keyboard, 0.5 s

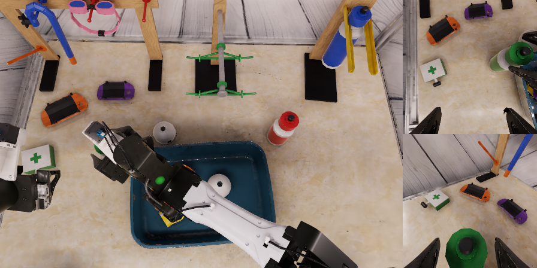R -221 597 187, -77 42 48, 54 2 84, 68. L -328 531 107, 6 84 53, 99 0 -10, 79. Camera 754, 0 94 34, 100 0 0

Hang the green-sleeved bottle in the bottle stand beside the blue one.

R> f1 w1
